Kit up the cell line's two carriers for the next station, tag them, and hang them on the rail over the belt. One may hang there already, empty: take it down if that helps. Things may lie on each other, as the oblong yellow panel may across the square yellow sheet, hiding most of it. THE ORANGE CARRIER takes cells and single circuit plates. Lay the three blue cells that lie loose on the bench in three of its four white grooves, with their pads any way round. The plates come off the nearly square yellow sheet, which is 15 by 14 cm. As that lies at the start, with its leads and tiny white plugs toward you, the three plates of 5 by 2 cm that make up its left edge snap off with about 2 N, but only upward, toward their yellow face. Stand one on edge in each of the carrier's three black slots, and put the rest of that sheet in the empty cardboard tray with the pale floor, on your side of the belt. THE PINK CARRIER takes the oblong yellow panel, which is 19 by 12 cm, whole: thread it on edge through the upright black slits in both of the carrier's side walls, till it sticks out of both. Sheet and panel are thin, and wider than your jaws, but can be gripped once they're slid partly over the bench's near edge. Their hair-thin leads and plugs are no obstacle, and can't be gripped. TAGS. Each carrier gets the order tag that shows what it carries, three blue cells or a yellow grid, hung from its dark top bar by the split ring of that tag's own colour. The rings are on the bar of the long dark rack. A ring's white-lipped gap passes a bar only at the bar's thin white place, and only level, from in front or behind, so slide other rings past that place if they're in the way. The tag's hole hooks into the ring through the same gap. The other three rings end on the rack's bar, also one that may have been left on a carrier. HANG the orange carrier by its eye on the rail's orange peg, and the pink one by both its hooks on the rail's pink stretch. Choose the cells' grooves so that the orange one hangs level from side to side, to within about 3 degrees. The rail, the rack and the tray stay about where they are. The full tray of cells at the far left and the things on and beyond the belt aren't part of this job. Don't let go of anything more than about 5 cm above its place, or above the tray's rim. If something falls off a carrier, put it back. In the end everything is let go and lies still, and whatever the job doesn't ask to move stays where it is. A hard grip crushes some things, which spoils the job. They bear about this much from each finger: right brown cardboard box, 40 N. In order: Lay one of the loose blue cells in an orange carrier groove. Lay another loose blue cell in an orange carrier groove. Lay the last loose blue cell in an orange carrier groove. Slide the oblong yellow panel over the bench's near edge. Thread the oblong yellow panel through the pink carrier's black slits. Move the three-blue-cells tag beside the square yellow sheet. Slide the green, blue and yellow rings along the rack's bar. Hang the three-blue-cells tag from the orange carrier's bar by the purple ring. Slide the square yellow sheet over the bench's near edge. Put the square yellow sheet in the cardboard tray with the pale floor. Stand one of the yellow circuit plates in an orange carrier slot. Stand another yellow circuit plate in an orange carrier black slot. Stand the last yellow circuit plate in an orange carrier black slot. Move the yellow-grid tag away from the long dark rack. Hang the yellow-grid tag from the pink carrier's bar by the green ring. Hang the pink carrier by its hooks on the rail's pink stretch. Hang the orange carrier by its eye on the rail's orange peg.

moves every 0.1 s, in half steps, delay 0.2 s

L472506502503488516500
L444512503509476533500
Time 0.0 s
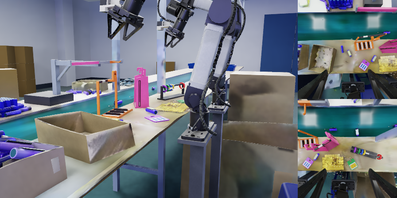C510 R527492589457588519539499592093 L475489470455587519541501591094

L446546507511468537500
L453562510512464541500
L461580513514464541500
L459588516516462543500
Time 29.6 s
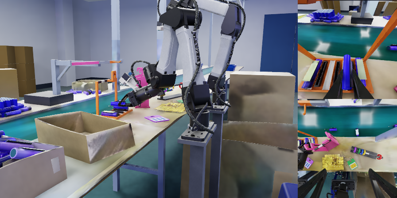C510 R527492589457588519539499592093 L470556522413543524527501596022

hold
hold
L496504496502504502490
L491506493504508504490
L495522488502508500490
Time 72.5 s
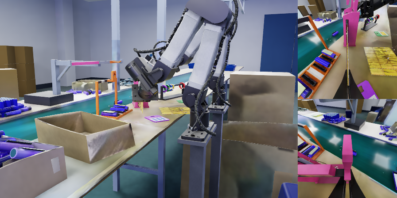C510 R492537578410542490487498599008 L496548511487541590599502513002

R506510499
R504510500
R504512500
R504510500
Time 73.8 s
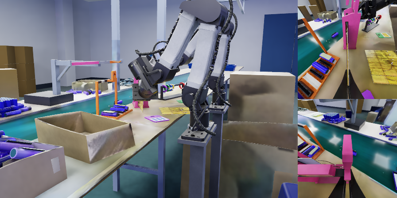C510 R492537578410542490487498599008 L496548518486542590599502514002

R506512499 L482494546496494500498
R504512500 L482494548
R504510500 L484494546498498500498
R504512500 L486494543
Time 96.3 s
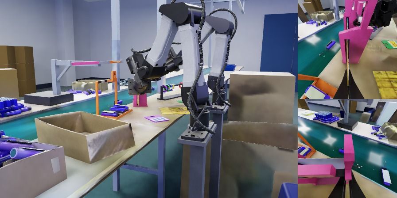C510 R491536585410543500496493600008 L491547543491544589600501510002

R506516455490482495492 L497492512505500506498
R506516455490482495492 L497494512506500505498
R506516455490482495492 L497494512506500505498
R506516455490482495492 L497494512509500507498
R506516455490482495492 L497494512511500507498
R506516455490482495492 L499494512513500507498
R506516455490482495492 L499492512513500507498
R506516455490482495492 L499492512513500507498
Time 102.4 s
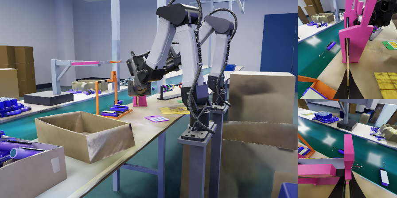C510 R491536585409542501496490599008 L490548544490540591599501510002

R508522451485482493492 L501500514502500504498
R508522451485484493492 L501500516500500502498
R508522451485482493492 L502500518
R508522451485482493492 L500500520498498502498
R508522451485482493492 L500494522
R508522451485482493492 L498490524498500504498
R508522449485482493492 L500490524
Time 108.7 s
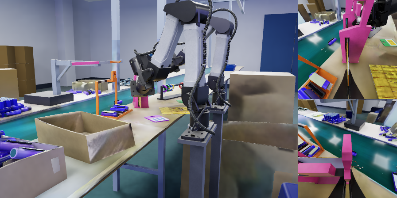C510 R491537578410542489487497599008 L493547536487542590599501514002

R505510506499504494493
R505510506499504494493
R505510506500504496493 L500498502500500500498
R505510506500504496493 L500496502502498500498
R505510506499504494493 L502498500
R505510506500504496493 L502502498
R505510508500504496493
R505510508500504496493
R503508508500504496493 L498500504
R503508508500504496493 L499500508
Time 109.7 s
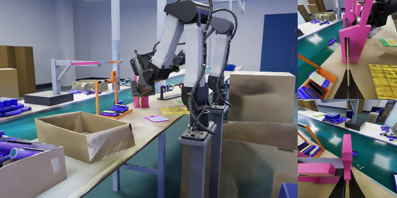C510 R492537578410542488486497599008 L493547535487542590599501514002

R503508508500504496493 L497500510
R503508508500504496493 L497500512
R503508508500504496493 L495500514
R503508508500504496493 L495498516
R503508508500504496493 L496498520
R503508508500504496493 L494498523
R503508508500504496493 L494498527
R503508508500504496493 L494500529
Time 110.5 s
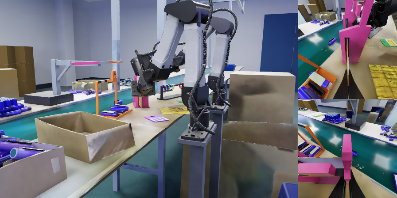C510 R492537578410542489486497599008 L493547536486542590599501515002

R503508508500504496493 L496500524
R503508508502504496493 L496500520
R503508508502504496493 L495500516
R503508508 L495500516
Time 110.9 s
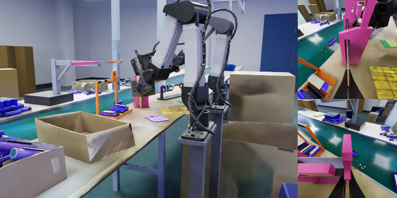C510 R492537578410542489486498599008 L493547537486542590599501515002

R503508508 L497500516
R503508508 L495500516
R503508508 L497500512
R503508508 L499500506
R503508508
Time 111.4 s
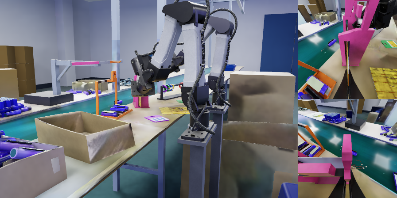C510 R492537578410542489486498599008 L493547539486541590599501515002

R503508506
R503508506
R503508508
R503508508
R503508508 L497500506
R503508506 L495500512
R503508506 L493500517
R503508508 L496500518
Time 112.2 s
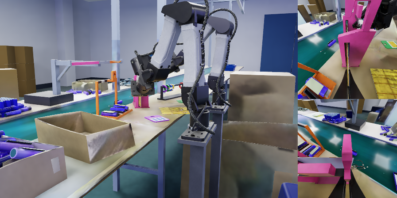C510 R492537578410542489487498599008 L493547541487542590599501514002

R503508506 L495500516
R503506506 L495500516
R503506506 L497500516
R503506506 L498500518
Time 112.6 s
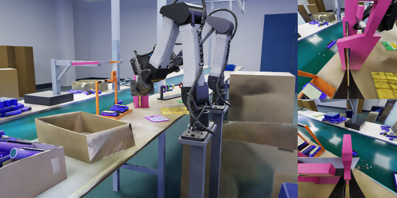C510 R492537578410542489487498599008 L492547543487542590599500514002

R503506506 L497500512
R503506506 L499500506
R503506506
R503506506
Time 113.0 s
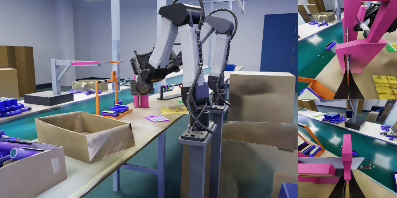C510 R492537578410542489487498599008 L492547546487542590599501514002

R503506506
R503506506
R503506506
R503506506
R503506506
R503506506
R503506506
R503506506
R503506506
R503506506 L500500500502500500516
R503506506 L500500500502500500516
R503506506 L500502498500500500513
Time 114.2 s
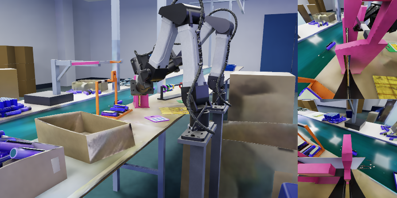C510 R492537578410542489487498599008 L492547546487541590599501514005

R503506506 L493510491496496496500
R503506506 L493510491496496498500
R503506506 L493510491496496498500
R503506506 L497512492
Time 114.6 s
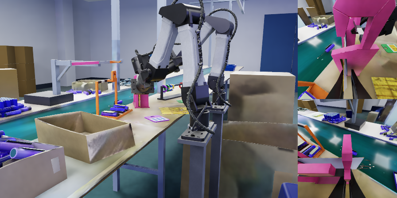C510 R492537578410543489487498599008 L493546547488539591599501512017

R503506506 L501514494496500496500
R503506506 L504512480496500496500
R503506506 L507510465494500497500
R503506506 L512512451494500495500
R503506506 L513508443492502495500
R503506506 L515500440492502495500
R503506506 L517498438492502495500
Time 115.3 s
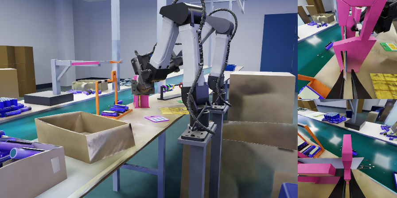C510 R492537578410543489487498599008 L494546542489540591599500513017

R503506506 L513488443494500499500
R503506506 L506480449496498500500
R503506506 L505490463
R503506506 L508506475494500497500
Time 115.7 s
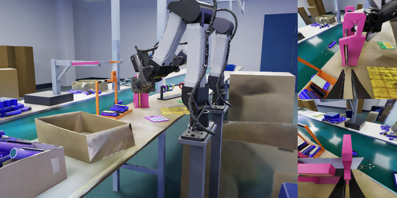C510 R492537578410543489487498599008 L493540535486538592599502514017

R503506506 L511522483491500493500
R503506506 L511528483491500493500
R503506506 L509524485492500495500
R503506506 L509522485492500495500
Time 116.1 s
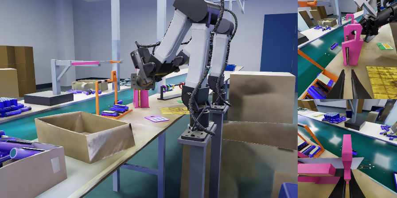C510 R492537578410543489487498599008 L493539534487538592599502513017

R503506506 L505516490494498497500
R503506506 L503508492
R503506506 L500502496
R503506506
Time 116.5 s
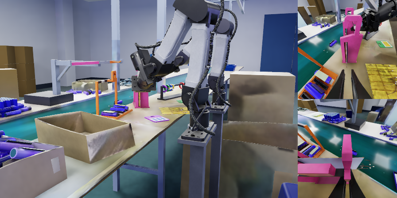C510 R492537578410543489487498599008 L495542532488541590599500513017

R503506506 L496496500
R503506506 L496498500
R503506506 L496498500
R503506506
R503506506
R503506506
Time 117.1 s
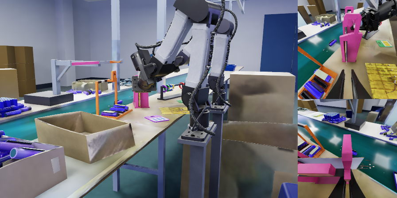C510 R492537578410543489487498599008 L495542532487541590599500514017

R503506506
R503506506
R503506506502502498521 L513534471475494486500
R503506506502502498521 L527570441449486472500
R504508504500502496516 L535570421435482468500
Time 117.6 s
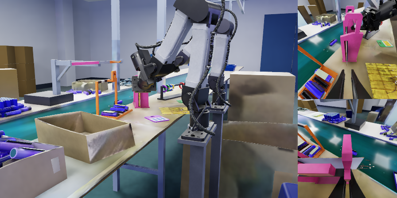C510 R492538578411544489487498599012 L495542531487543589599500515017

R485466515503502510500 L539558412431480468500
R488440519504502518500 L540542406427478470500
R498426520504504522500 L545534400423478471500
R509418515502502522500 L551532395417476469508
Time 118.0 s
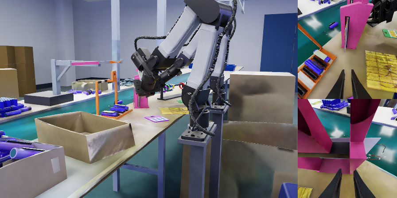C510 R498549575419556485485504599027 L498548520484568572596494526017

R519418510502500520500 L553530389415474467508
R540430521499508508500 L553526391415474467518
R559444531496516498500 L551522393417474469514
R560448549494528482500 L546524408423476471524
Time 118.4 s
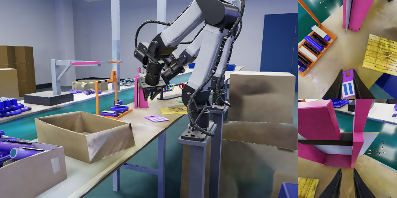C510 R504545574420559485485506599028 L503549509487590543592495538031

R553450558491536469500 L543522418429480474517
R540444573492542457500 L535518437444484479540
R538436585496548452500 L526512452458488484532
R542444589493554444500 L517504466473492488517
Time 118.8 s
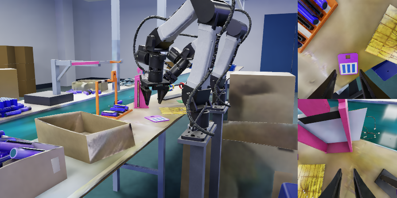C510 R516544578434574489499514599028 L508553500496599512589498546070

R548456586491558439500 L514500477481494492500
R550458586490560437500 L511498485487496493500
R552458588492560434500 L511498489490496495500
R546456590495558438500 L509498491490498495500
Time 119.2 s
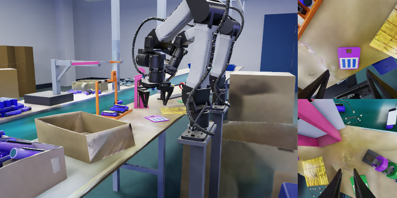C510 R523540588464593494524516596028 L509553497498600504587500549086

R540456591497558440500 L509498491490498495500
R526462592502554450495 L507500491492498497500
R516466589504548459495 L505500494496498496500
R503472582510540475494 L504500496
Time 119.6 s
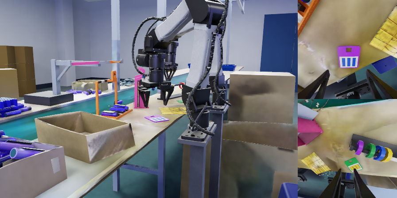C510 R528537599499600491547509588026 L509553497499600501587500550086

R493474575513534487500
R489476557514526499500
R486476547517522507500
R487478539517520511500
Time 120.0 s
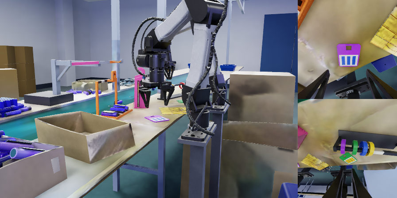C510 R530536606515598487557502582020 L510553496500600500587500550086

R483480540517518513500
R480480542519518514500
R478480544519516516500
R477484540517514515500
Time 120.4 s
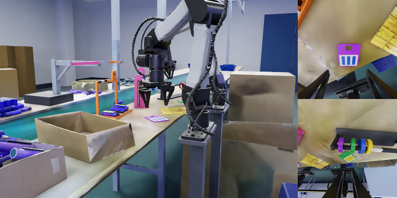C510 R531536606517598486558501581020 L510553496500600500587500550086

R480488528513508513500
R485492515509504509500
R493496507506502505500
R496494502
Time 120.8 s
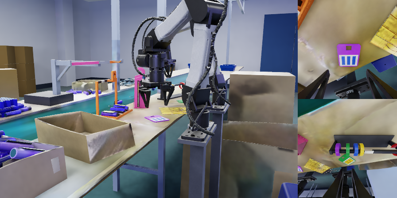C510 R529534610512599492563499578020 L510553496500600500587500550086

R500494500
R502494498
R502496496
R502498496
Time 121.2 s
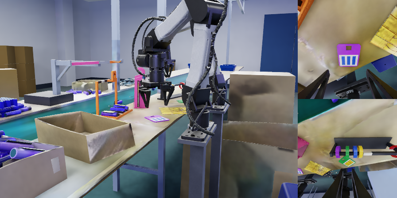C510 R528534611510599493564499577020 L510553496500600500587500550086

hold
R502502498
R504502498
R502502498
R502502498
R502502498
R502502498
R502502498
R502502498 L499524508502500504500
R502502498 L493548517506500505500
L501562506504500504500
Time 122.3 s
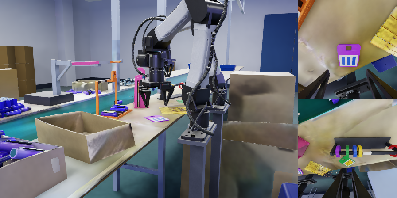C510 R528533611509599494564499577020 L509554497499600501587500550086

L509566493498500500500
L509550493
L506538495
L503530494498498500500
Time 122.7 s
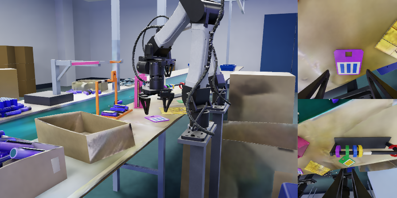C510 R528533611510599494564499577020 L510562497500600501587500549086

L509528487496498498500
L511522487
L511518485
L509512487
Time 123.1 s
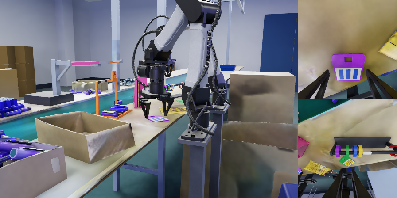C510 R528533611510599494564499577020 L510565497499600501587500549086

L511512485
L511512485
L511512485
L509508487
L505506494
